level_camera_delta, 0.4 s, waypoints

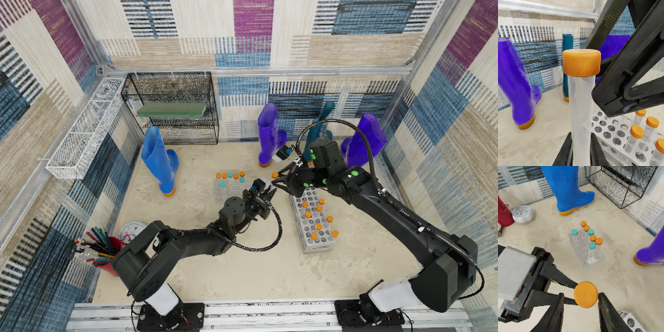R 85 622 446, -72 57 39, 49 2 87, 34. L 70 689 449, 69 4 72, 72 0 -69, 14. Camera 889, -1 78 62, 100 1 0

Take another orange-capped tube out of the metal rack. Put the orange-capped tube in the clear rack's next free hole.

R495509506520500530501 L500500500500500500493
